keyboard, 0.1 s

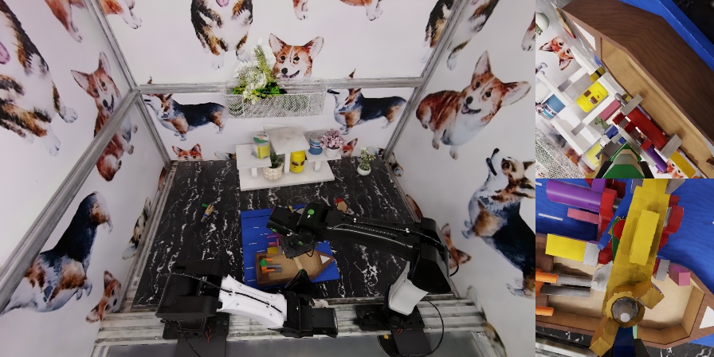R 77 714 330, -6 97 23, 94 -2 35, 10. L 98 760 260, 21 48 85, -65 72 -25, 17. Camera 863, -1 75 66, 100 2 0

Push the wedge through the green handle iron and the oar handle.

R> f2 x10 L> x17
